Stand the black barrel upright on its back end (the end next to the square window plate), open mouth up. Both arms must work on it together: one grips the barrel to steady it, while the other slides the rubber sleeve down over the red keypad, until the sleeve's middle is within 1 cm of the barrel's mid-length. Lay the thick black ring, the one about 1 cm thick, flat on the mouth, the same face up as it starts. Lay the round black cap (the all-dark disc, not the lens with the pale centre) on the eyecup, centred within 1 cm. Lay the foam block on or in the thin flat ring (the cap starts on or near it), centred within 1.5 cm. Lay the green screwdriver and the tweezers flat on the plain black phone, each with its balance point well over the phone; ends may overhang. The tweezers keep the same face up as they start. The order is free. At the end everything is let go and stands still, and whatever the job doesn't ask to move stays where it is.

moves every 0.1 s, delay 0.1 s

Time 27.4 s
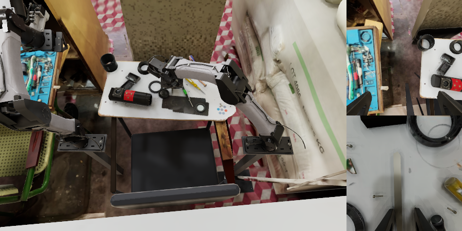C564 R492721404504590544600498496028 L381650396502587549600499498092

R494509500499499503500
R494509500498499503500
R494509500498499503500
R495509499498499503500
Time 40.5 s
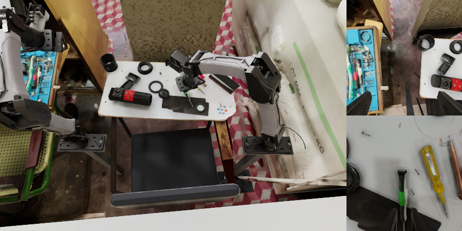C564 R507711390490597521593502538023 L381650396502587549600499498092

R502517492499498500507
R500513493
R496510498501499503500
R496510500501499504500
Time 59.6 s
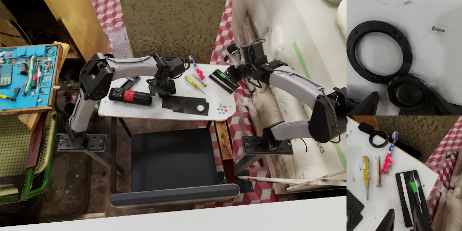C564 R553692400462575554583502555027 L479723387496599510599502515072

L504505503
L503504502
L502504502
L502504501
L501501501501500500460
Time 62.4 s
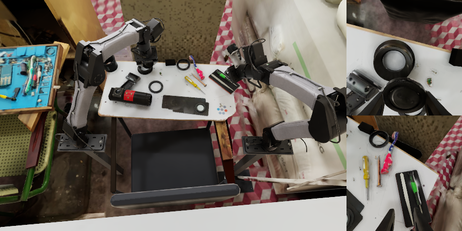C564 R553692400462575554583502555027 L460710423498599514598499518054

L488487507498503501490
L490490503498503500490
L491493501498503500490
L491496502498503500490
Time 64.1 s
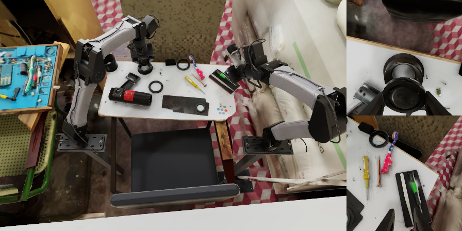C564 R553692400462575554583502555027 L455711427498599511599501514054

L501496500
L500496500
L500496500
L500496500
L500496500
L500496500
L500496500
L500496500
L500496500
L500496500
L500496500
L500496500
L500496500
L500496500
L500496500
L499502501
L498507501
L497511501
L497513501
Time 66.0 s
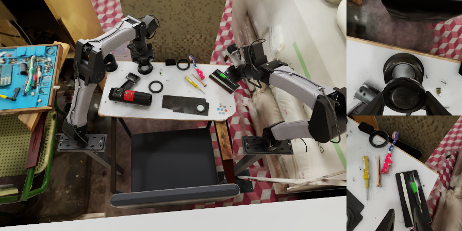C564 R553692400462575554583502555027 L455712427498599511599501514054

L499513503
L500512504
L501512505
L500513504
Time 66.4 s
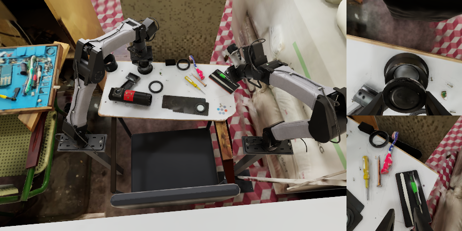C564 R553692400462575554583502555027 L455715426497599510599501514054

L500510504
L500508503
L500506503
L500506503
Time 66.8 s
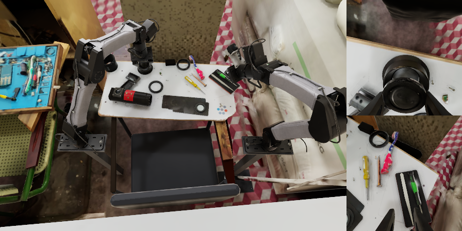C564 R553692400462575554583502555027 L455716426497599510599501514054

L500505502
L500505502
L499504502
L500503501
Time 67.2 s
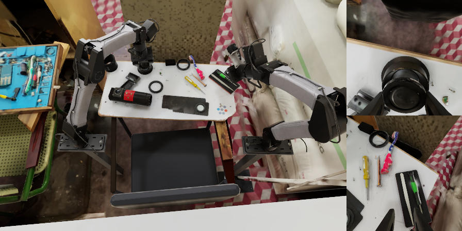C564 R553692400462575554583502555027 L455717427498599511599501514054

hold
hold
hold
hold
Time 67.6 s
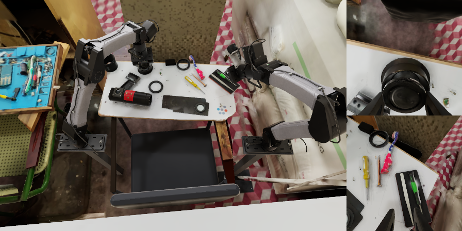C564 R553692400462575554583502555028 L455718427498599511599500514054

hold
L500500499500500500514
L500500499500500500514
L500500500500500500513
hold
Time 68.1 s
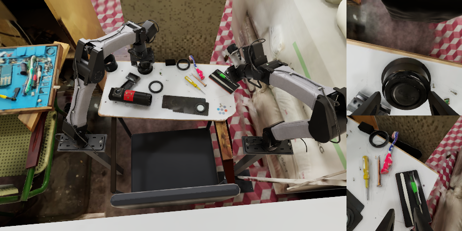C564 R553692400462575554583502555027 L454718427498599511599501514067

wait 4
L500486500
L501473500
L504461502502507498500
L505455501503513498500
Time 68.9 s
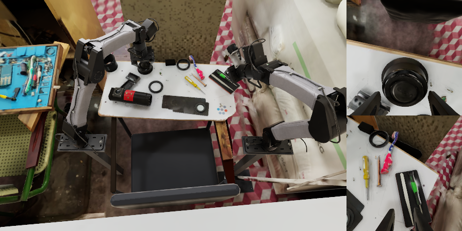C564 R553692400462575554583502555027 L455714428499599513599499514067

L507468498503520498500
L511479497503524498500
L515490499504526497500
L519496502504528496500
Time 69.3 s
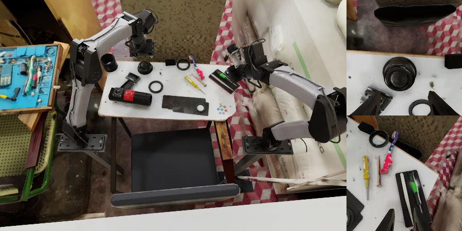C564 R553692400462575554583502555027 L457704429505598518600496497067

L523499504505528495500
L527499506507529494500
L529500506507529494500
L530500506508530494500
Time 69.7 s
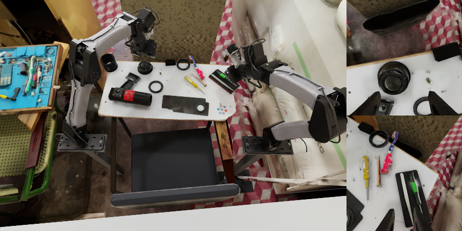C564 R553692400462575554583502555028 L461704430513597520596493472067

L532499507508530493500
L533500507508531493500
L533502506508531493500
L534504507508531493500
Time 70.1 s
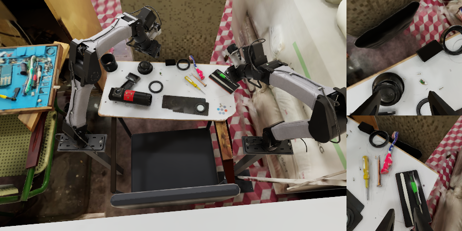C564 R553692400462575554583502555027 L467702432523595521584491447067

L534507508508530493500
L535510508507530493500
L535515509507531493500
L534520508506531493500
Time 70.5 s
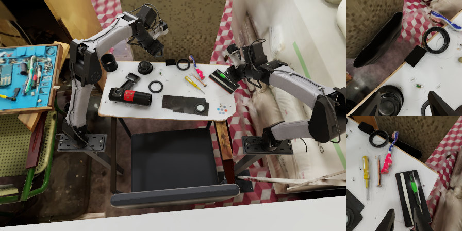C564 R553692400462575554583502555027 L474700433535591521566492425067

L531523506506531493500
L530523506506531493500
L527523507506529493500
L524522507505527493500
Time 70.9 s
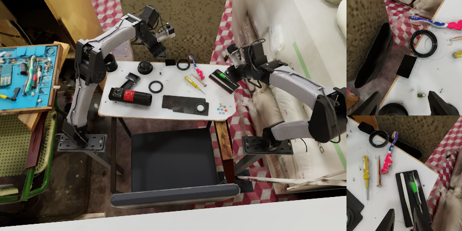C564 R553692400462575554583502555027 L481703434544588515542495409067

L520522504504523494500
L516522503503519495500
L512523502502516495500
L511523504501515495500
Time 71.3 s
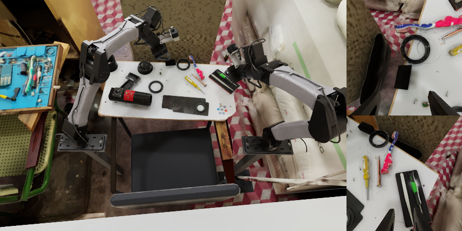C564 R553692400462575554583502555027 L485706434550586510520499402067

L511523505501514495500
L510524504501513496500
L508522501499509497500
L507519501498506497500
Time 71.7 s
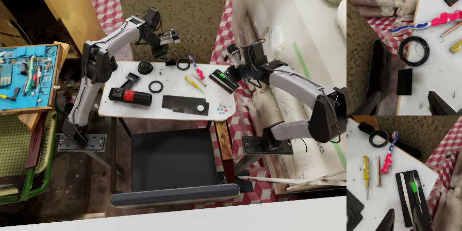C564 R553692400462575554583502555028 L486708435553584507510502401067

L507517501497504497500
L506516501497503498500
L505517501497502498500
L504518501496501498500
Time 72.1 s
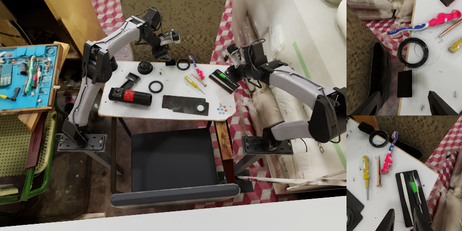C564 R553692400462575554583502555027 L487708436555583506507503400067

L503518500496501499500
L502512501
L502502501
L502495501
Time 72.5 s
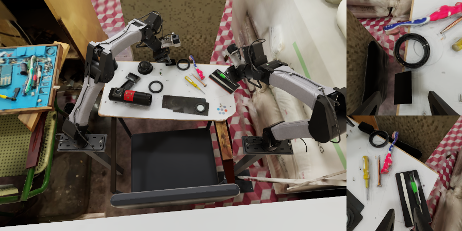C564 R553692400462575554583502555027 L488714435554584502506499400067

L502494501
L502495501
L501496501
L501496501
L500497500
L500497500
L500497500
L500498500
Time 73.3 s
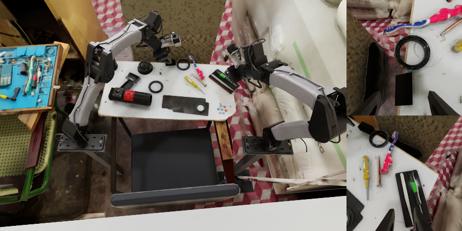C564 R553692400462575554583502555028 L488713436555583503506499400067

L500498500
L500498500
L500498500
L500498500
L499498500
L500498500
L499498500
L500506500500499500495
L500512500500498500495
L500517499500498500494
L498517498500497501494
L498511500500497500494
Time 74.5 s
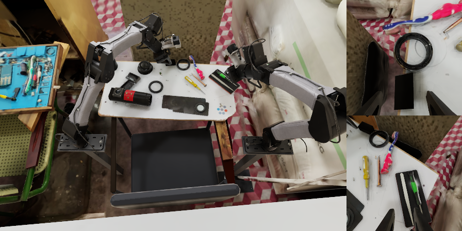C564 R553692400462575554583502555028 L488717435555583502506499400060

L499506502501497500494
L499504503502497500494
L498506501
L497509500
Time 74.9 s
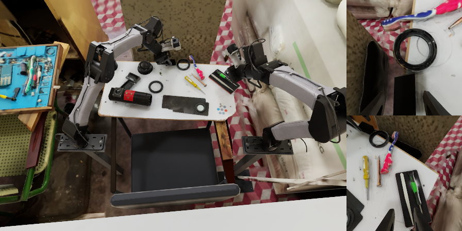C564 R553692400462575554583502555028 L488721436556583503506500400052

L497507500
L497504501
L497503500
L497501500
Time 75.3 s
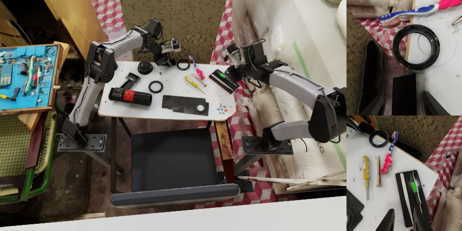C564 R553692400462575554583502555028 L488722436556583504506500400052

L497501499499497501500
L496501499499497501500
L496501499499497501500
L497500499
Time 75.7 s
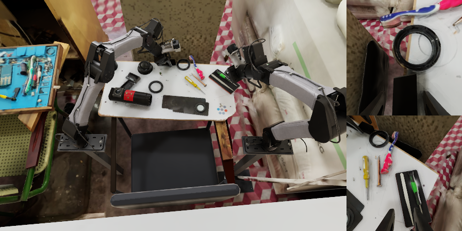C564 R553692400462575554583502555028 L488723435556583504507499400052

L498498500
L500496501
L500498501
hold
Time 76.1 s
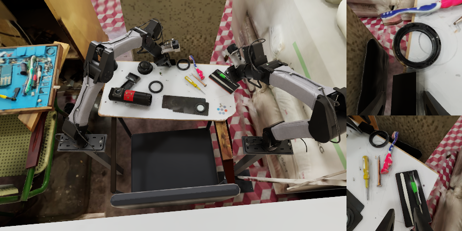C564 R553692400462575554583502555028 L488722436556583505509500400052

hold
hold
L500501500500501500495
L500501500500500500495
L500501500500500500494
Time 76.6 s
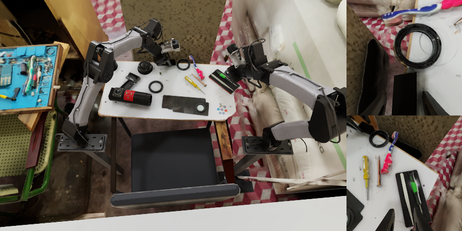C564 R553692400462575554583502555028 L488722436556583505509500400048

L500501499500501500494
L500501500500500500494
L500501499500500500494
L500501499500501500494
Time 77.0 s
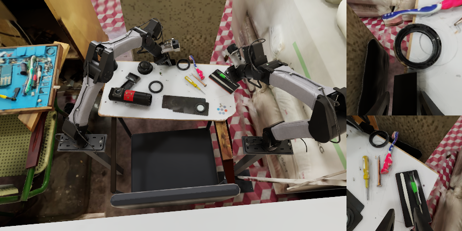C564 R553692400462575554583502555028 L488722436556583505509500400041

L500501499499501500494
L500500500500500500494
L500500500500500500494
L500500500500500500494
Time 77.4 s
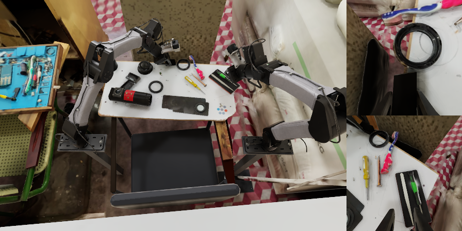C564 R553692400462575554583502555028 L488722436556583505509500400033

L500500500500500500494
L500500500500500500494
L500500500500500500494
L500500500500500500494
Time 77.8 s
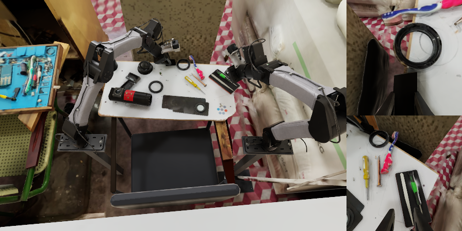C564 R553692400462575554583502555028 L488722436556583505509500400025

L500500500500500500494
L500500500500500500495
L500500500500500500495
L500500500500500500507
hold
